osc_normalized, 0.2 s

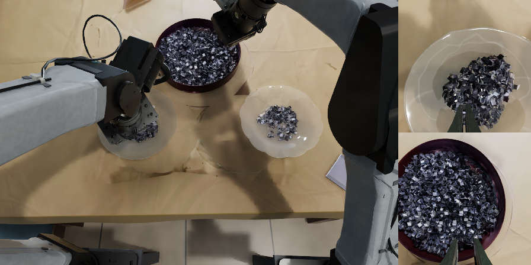R 491 -30 88, 30 29 -91, 57 -82 -7, 20. L 287 174 43, 26 21 -94, 60 -80 -2, 5. Camera 50 7 548, 40 3 -91, 3 -100 -2

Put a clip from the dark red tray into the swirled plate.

[0.026, 0.025, -0.005, -0.020, -0.014, 0.024, 0.57, 0.000, 0.000, 0.000, 0.000, 0.000, 0.000, 1.00]
